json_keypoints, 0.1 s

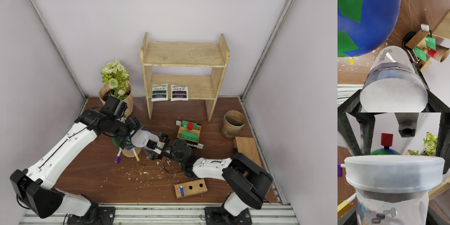R 280 56 184, 52 84 -13, 79 -42 46, 77. L 270 95 242, 21 -52 -83, 54 -64 54, 86. Camera -125 -42 883, 64 0 -77, 0 -100 0
{"right": {"points": [217.2, -45.4, 198.8, 241.2, 76.3, 161.5, 317.9, 35.8, 205.8]}, "left": {"points": [245.2, 156.8, 341.7, 299.0, 60.9, 270.3, 241.5, 129.0, 213.6]}}

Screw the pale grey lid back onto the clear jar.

{"right": {"points": [216.5, -43.0, 210.8, 245.1, 77.7, 183.0, 310.2, 42.1, 221.9]}, "left": {"points": [246.8, 152.0, 335.4, 296.1, 62.2, 258.5, 246.4, 120.0, 211.4]}}
